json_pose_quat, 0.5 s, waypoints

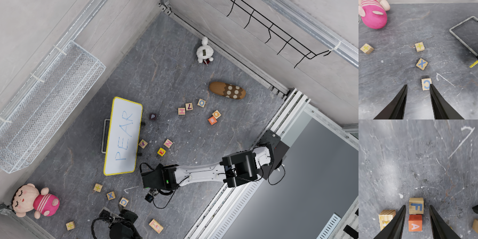R 278 51 33, 2 27 -96, 100 0 2, 45. L 349 261 81, 65 0 -76, 0 -100 0, 45. Camera 321 -123 1210, 5 -6 -100, -80 -60 0
{"right": {"position": [0.278, 0.051, 0.033], "rotation": [0.091, -0.698, -0.702, -0.104], "gripper": 0.045}, "left": {"position": [0.349, 0.261, 0.081], "rotation": [0.001, 0.937, -0.002, 0.350], "gripper": 0.045}}

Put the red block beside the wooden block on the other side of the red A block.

{"right": {"position": [0.275, -0.008, 0.075], "rotation": [0.071, -0.721, -0.681, -0.110], "gripper": 0.052}, "left": {"gripper": 0.044}}
